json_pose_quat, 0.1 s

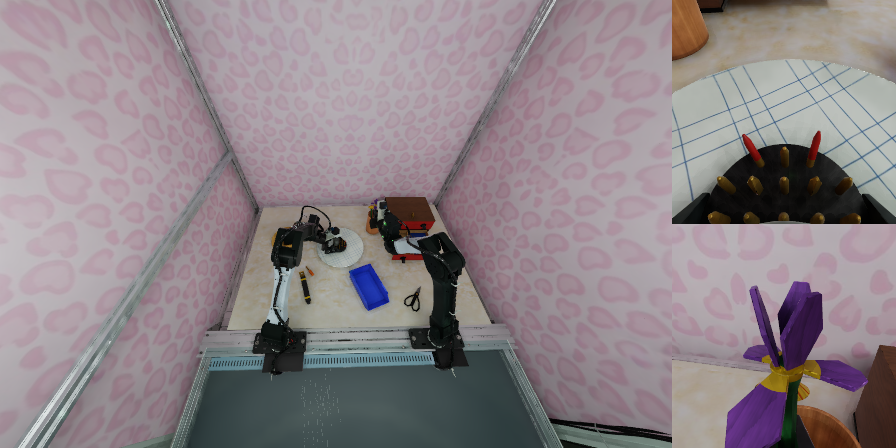R 555 -128 159, 98 18 -11, 18 -98 0, 8. L 444 59 23, -7 -88 -47, -100 8 0, 76. Camera -134 87 887, 64 -1 -77, -2 -100 -1
{"right": {"position": [0.555, -0.128, 0.159], "rotation": [0.061, -0.742, -0.069, -0.664], "gripper": 0.008}, "left": {"position": [0.444, 0.059, 0.023], "rotation": [0.376, 0.581, -0.632, 0.349], "gripper": 0.076}}

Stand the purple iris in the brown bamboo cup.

{"right": {"position": [0.555, -0.128, 0.160], "rotation": [0.062, -0.741, -0.069, -0.665], "gripper": 0.036}, "left": {"position": [0.444, 0.059, 0.019], "rotation": [0.375, 0.579, -0.631, 0.353], "gripper": 0.067}}
